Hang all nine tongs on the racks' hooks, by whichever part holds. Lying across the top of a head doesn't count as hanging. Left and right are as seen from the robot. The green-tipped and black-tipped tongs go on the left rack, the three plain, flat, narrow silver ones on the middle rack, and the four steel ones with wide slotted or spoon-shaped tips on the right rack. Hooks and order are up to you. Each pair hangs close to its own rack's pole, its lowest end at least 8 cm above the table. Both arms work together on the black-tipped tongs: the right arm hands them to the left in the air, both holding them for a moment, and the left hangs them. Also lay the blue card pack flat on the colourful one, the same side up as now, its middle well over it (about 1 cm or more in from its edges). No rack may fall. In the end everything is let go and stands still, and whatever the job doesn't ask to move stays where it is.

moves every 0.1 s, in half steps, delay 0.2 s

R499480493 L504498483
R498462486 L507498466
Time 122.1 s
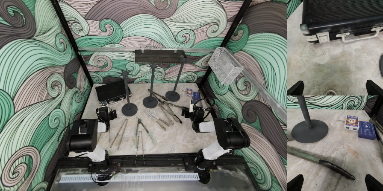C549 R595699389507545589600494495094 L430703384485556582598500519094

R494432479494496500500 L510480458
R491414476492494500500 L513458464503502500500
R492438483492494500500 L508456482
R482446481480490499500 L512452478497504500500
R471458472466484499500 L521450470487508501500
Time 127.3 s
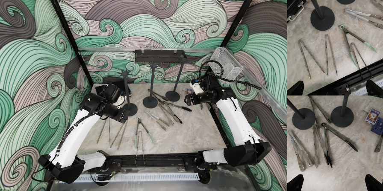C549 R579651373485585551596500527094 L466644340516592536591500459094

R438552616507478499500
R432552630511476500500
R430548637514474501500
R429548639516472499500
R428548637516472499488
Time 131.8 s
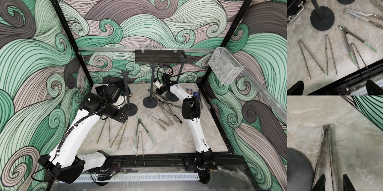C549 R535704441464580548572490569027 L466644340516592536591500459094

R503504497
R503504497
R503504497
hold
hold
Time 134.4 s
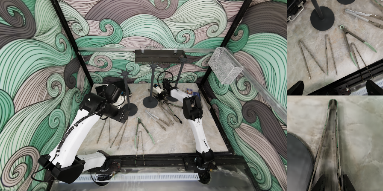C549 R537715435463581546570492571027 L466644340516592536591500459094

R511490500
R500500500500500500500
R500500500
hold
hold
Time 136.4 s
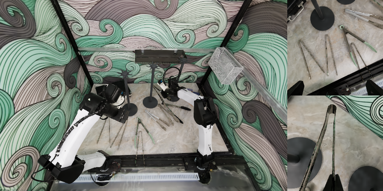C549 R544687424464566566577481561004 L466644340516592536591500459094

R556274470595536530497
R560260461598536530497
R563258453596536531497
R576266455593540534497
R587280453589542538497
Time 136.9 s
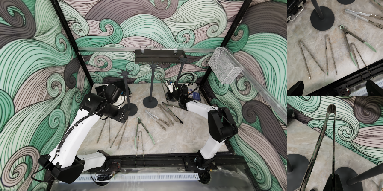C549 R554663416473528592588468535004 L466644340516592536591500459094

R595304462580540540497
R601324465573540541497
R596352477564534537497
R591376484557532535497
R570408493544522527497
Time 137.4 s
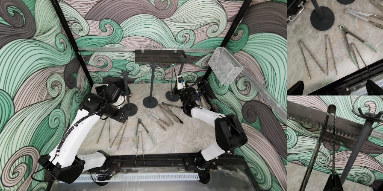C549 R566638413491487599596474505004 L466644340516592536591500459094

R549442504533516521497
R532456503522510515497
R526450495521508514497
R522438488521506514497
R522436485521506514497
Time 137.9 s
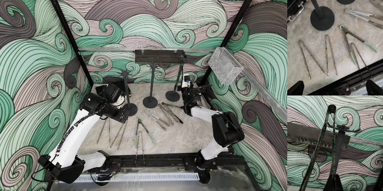C549 R573635415500477597598480496004 L466644340516592536591500459094

R522440488519506512497
R522442488518506511497
R522442488518506511497
R522442488518506511497
R522442488518506511497
R520442487518506511497
R519448488515506511497
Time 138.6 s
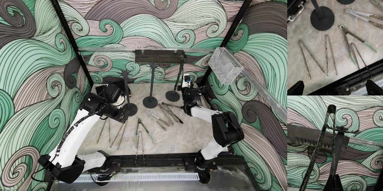C549 R573633415500475597598481495004 L466644340516592536591500459094

R512462489512504508497
R509470489508502506497
R507472490507502505497
R506474492507502505497
R505474490507502505497
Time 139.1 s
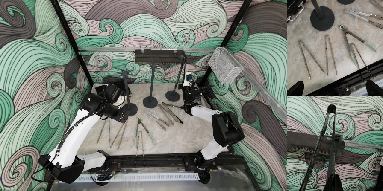C549 R574630415503471596598484493004 L466644340516592536591500459094

R506474489506502503497
R505476490506502503497
R505476490506502503497
R505476490506502503497
R505476490506500503497
R505476490506500503497
R505476490506500503497
R505476490506500503497
R505476490507500502497
R503478492506500503497
R503484494
R500490497
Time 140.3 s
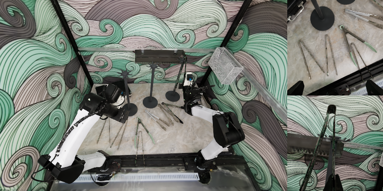C549 R575628414503469595599485492004 L466644340516592536591500459094

R500494497
R500494497
R507492507503502500497
R512488519
R514490530
R511504542
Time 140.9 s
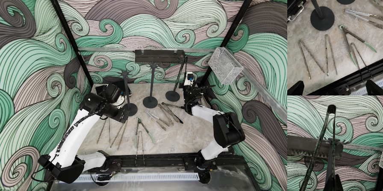C549 R576625414504467594599487491004 L466644340516592536591500459094

R503528551493500498497
R498540554492498497497
R496542552492498497497
R496540549494496497497
R497552538499496496497
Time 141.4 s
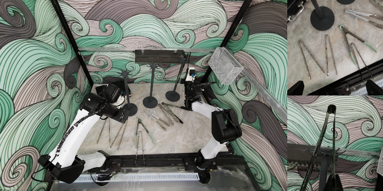C549 R579622421507464593598488488004 L466644340516592536591500459094

R495566527504496496497
R494578517507496496497
R493582510509498495497
R494572505506498495497
R497564503504498496497
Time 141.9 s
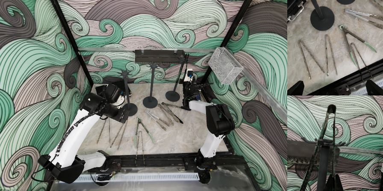C549 R579630426506460592599488488004 L466644340516592536591500459094

R497564503500500494497
R498568504499500493497
R498570504496500493497
R498566507495500494497
R500564506492502494497
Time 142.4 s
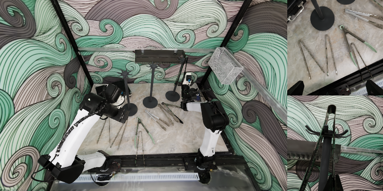C549 R579634426505454588599489488004 L466644340516592536591500459094

R498564507490502493497
R500568508488502492497
R500570508486502491497
R500566508485502492497
R500562508485502492497
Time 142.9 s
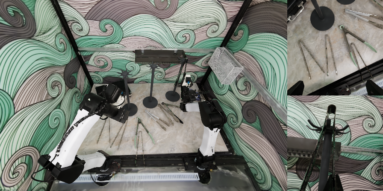C549 R579636425505452587599490488004 L466644340516592536591500459094

R498558510486502494497
R498558510486502494497
R498558510486500494497
R498558510486500494497
R498558510486500494497
R498558510486502494497
R498558510485502492497
R498558510485502492497
R498558510485500492497
R498558510485500492497
R498558510486500494497
R498558510486502494497
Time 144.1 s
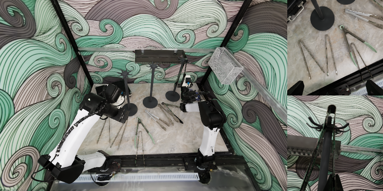C549 R579636425505452587599489488004 L466644340516592536591500459094

R498558510486502494497
R498558510486502494497
R495558510485500492497
R495558510485500492497
R497558511485500492497
R498558510486502494497
R498558510486502494497
R498558510486502494497
R497558511485500492497
R495558510485500492497
R497550508486500494497
R500542508487502495497
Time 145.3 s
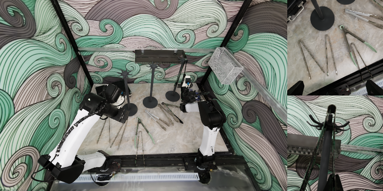C549 R579638425505453588599488488004 L466644340516592536591500459094

R498542510487502495497
R498542510487502495497
R497552514486500494497
R496562520483500494497
R496566522483500494497
R498568524482502495497
R499558520485502495497
R499548517485502495497
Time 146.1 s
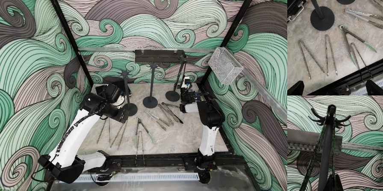C549 R579641426504453588599488489004 L466644340516592536591500459094

R500534511485502495519
R500522506487502495519
R500522506487502495514
R500520503490502495500
R499518482487502495500
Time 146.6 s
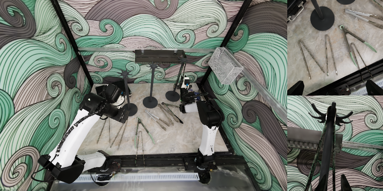C549 R579642426504453588599488489021 L466644340516592536591500459094

R500518459485502495500
R501516439485502495500
R500506435486502497500
R508510452487504498500
R515518470483504499500
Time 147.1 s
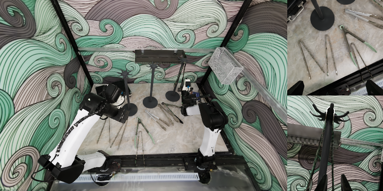C549 R580642418504457590598486489021 L466644340516592536591500459094

R529536493467506500500
R542548507450510502500
R559554519437512506500
R568566530428514507500
R569580540420514508500
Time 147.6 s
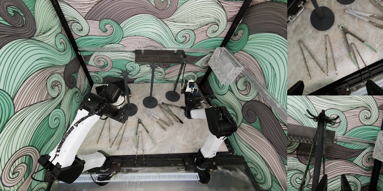C549 R586641414509469595598485486021 L466644340516592536591500459094

R567586544415514508500
R568596541410514509500
R568600535409514510500
R571606533410518512500
R571620533409518513500
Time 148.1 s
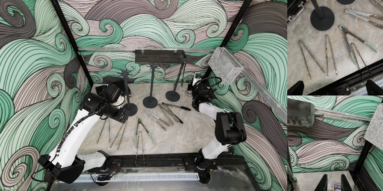C549 R602646423521508598597483481021 L466644340516592536591500459094

R564650534413522512500
R561666525420526511500
R562680497423526514505
R570676476426526517505
R582668447425522522500
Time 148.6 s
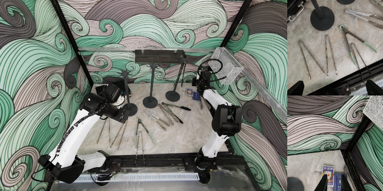C549 R615661432531546583595481475023 L466644340516592536591500459094

R585662430424518526500
R574658430427512529500
R558656436428508531500
R535642452439502529500
R520628465449498525500
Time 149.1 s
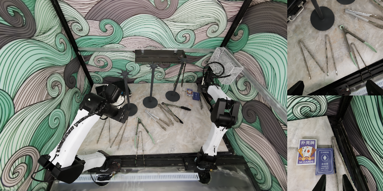C549 R635685424533576555593482469025 L466644340516592536591500459094

R504598478462496518500
R498574489474496513500
R491550487481494509500
R488538484484494506500
R489532483486496505500
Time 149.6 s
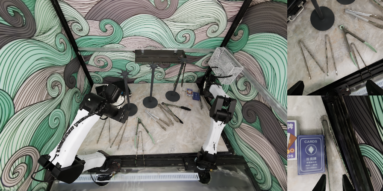C549 R639699423527587542594486470025 L466644340516592536591500459094

R491530484486496505500
R491530484487496504500
R491532484487496504500
R491534484487496504500
R491534484487496504500
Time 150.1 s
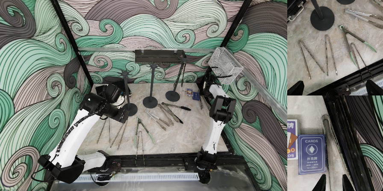C549 R639698423526587541594486470025 L466644340516592536591500459094

R491534484487496504500
R491534484487496504500
R491534484487496504500
R491532484487496504500
R492530486488498505500
R493520490491498502500
R496508493
R496504496
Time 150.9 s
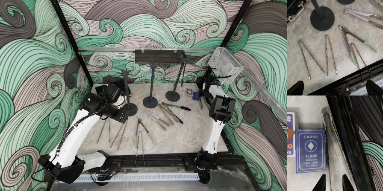C549 R638702421525589538595486472025 L466644340516592536591500459094

R497502497
R497502497
R497502497
R497502497
R497502497
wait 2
R496502493
R495504488
R495504488
R492502486
R492492488
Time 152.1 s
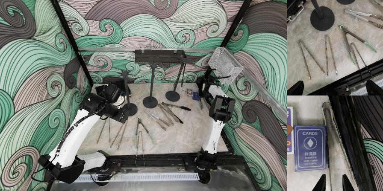C549 R638704420524591535595486473025 L466644340516592536591500459094

R493486493
R495476494507502499500
R496464496511502498500
R496462496511502498500
R495462494511502498500
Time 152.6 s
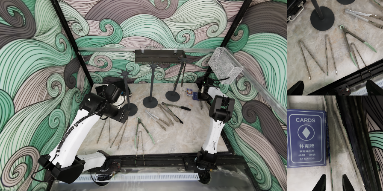C549 R637709416523592532595486473025 L466644340516592536591500459094

R496460498513502496500
R496462498513502496500
R496464498511502498500
R497466497511504498500
R496468498511504498500
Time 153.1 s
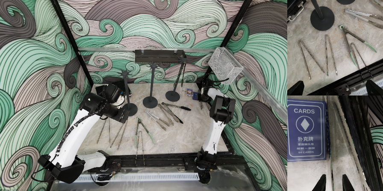C549 R636710414523592531595486473025 L466644340516592536591500459094

R497470500511504498500
R500472506513504496500
R501472507513504496500
R501474507513504496500
R501476507511504498500
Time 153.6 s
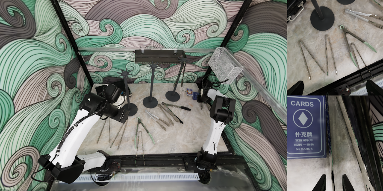C549 R636713413523592531595486473025 L466644340516592536591500459094

R501476507511504498500
R500480506511504498500
R500486506510504499500
R498486504509504498500
R501486507509504498500
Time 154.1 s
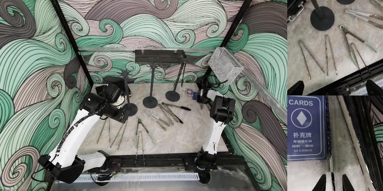C549 R636714413523592532595486473026 L466644340516592536591500459094

R500492506509504498500
R500494503507504499500
R499500501507504499500
R500502503507504499500
R500502503506504500500
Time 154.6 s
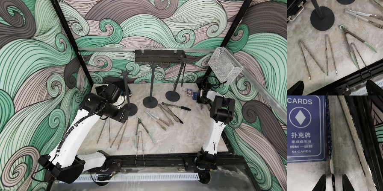C549 R636715413523591534595486473026 L466644340516592536591500459094

R499506501
R497512500
R496516498
R497522497
R496528496
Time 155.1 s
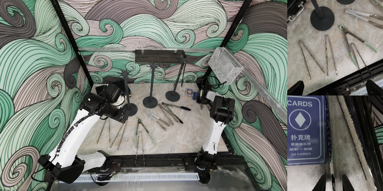C549 R636715414524590536595486472026 L466644340516592536591500459094

R496530493
R495536491
R495542488
R500500500500500500500
R500500500
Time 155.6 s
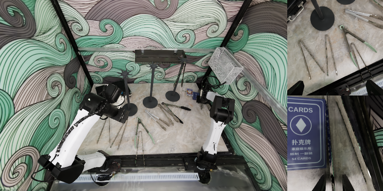C549 R637715416525589539595486472026 L466644340516592536591500459094

hold
hold
hold
hold
R499500501499500501474
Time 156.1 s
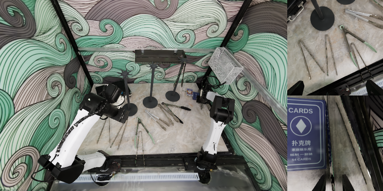C549 R637715416525589539595486472026 L466644340516592536591500459094

R499496501494502503474
R500496500494502503491
R499496499
R497476494
R496454496500502500500
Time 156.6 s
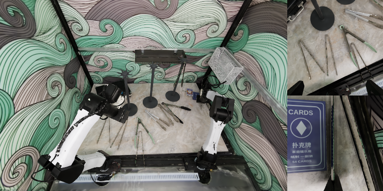C549 R637715416524590537595486472002 L466644340516592536591500459094

R489414494507500499498
R482376498517500498498
R456336500534496496498
R436306504551494494498
R409310505570490493498
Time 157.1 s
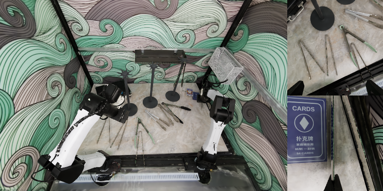C549 R635707414523590536595486473002 L466644340516592536591500459094

R398328510582490492498
R395348510591490495498
R399350514596490498498
R409336510602490504498
R416316506607490510498
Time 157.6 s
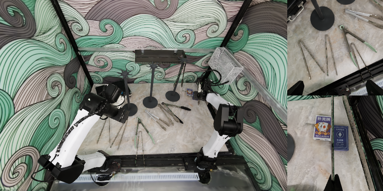C549 R614685410521571567597491479002 L466644340516592536591500459094

R422302492608488520498
R424296483608484529498
R409300481605478529498
R392304483602474526498
R370316492595472518498
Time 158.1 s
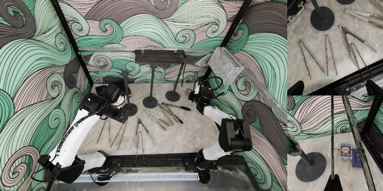C549 R598665408509533594599509487002 L466644340516592536591500459094

R364324494590472515498
R371338502583478511498
R382362511575484507498
R408378524568490506498
R422380531564492504498
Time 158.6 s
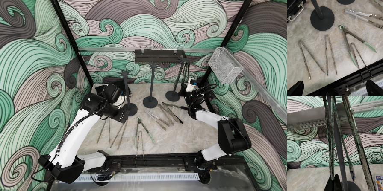C549 R569648412488495599598516512002 L466644340516592536591500459094

R453392529554496505498
R476414524542498507498
R499436514531500507498
R509450510524500505498
R523452495521500505498
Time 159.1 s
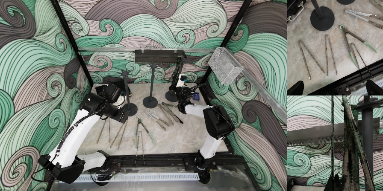C549 R558641423483477596597513520002 L466644340516592536591500459094

R536448483520500504498
R546448474520502504498
R549450468520502504498
R555450466518502505498
R562444467518504505498
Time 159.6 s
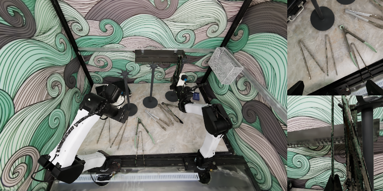C549 R560642424481476595597512522002 L466644340516592536591500459094

R566436472520504506498
R563436474520504506498
R557440480518502508498
R550442484518502508498
R542444486518500508498
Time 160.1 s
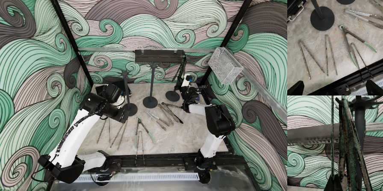C549 R570642424482476595597510521002 L466644340516592536591500459094

R533444489517500509498
R525444477518500508498
R523444466518502508498
R522444439518502508498
R526444411518502508498
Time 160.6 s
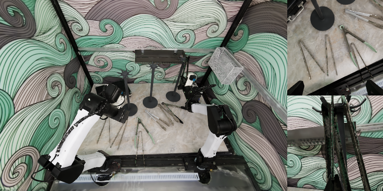C549 R574642425482475595597510521002 L466644340516592536591500459094

R527442405517502506498
R525436412518504508498
R507436437513510505498
R491444454503514503498
R480456478494522503498
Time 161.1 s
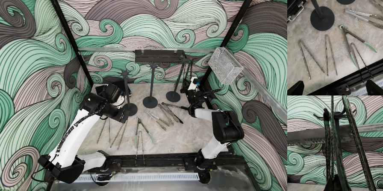C549 R577640413484475595597511520002 L466644340516592536591500459094

R471466495486526499498
R484472506490524501498
R502474511497522500498
R515474502504516502498
R517474498507512502498
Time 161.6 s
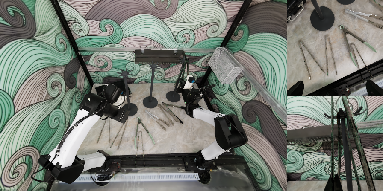C549 R569639413491486599599512511002 L466644340516592536591500459094

R513470493510508502498
R510464493511506503498
R509460492513504502498
R507460493513504502498
R506458492514504503498
